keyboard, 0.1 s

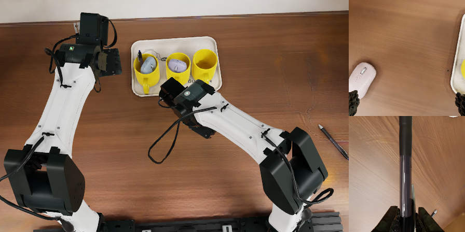R 119 782 285, 44 86 26, 45 -46 77, 13. L -225 703 413, -25 85 46, 96 16 24, 86. Camera 907, 0 94 35, 100 1 0

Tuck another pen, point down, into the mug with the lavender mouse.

R> a2 r6 w4 k1 q3 l3 x13 L> a10 f3 s1 k2 e1
